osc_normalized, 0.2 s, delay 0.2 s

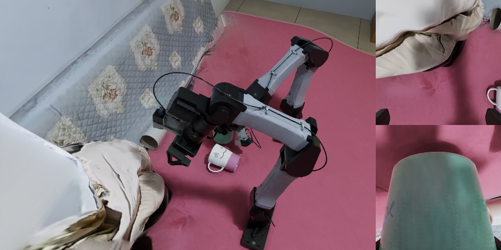R 248 -70 109, 59 -15 -80, 42 90 13, 87. L 275 300 357, 46 1 -89, 2 -100 0, 92. Camera 31 801 1047, 27 -63 -73, -92 -40 0

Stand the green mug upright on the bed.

[-0.002, 0.001, -0.037, -0.006, 0.006, 0.000, -0.01, 0.000, 0.000, 0.000, 0.000, 0.000, 0.000, -1.00]
